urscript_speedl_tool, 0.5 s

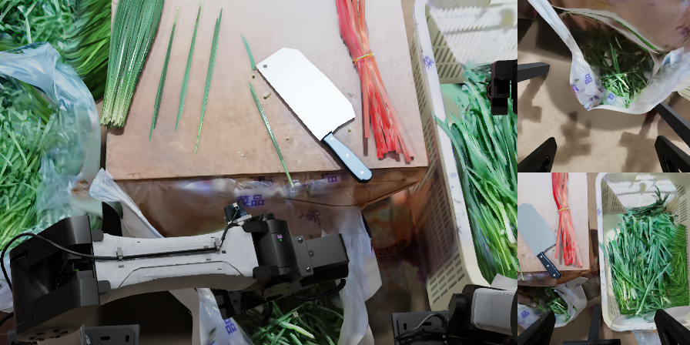R 359 722 430, 0 89 46, 100 -1 2, 95. L -2 951 220, -8 99 12, 93 3 36, 93. Camera 1419, 0 92 40, 100 0 0

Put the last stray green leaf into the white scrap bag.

speedl(in_tool([0.000, 0.000, 0.000, 0.00, 0.00, 0.00]), a=5) # right
rq_move(0) # right
speedl(in_tool([0.000, -0.001, -0.001, 0.00, 0.01, 0.00]), a=5) # left
rq_move(0) # left
